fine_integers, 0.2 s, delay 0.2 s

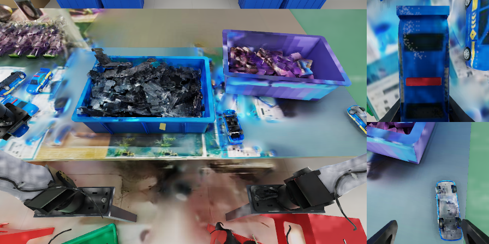R 226 -647 126, 64 17 -75, 20 -98 -5, 86. L 227 562 36, 15 33 -93, 92 -39 1, 50. Camera -84 0 556, 54 -2 -84, -1 -100 1
22596,-64722,12585,-28227,-2584,-10598,8575,22686,56249,3595,-24262,-16034,-4572,4998

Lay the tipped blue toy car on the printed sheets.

22809,-67575,9129,-28050,-3150,-11150,8588,22296,57122,1733,-23970,-16028,-4785,862
